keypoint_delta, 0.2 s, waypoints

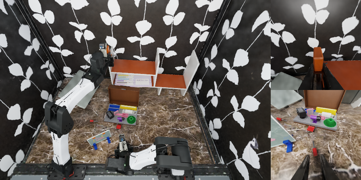R -62 838 284, -15 50 85, 98 -1 18, 28. L -165 501 721, 9 3 100, 100 -1 -9, 21. Camera 882, 1 76 65, 100 -2 0

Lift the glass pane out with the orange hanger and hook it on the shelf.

R501500501495501497503501500 L499489497477506502520506498
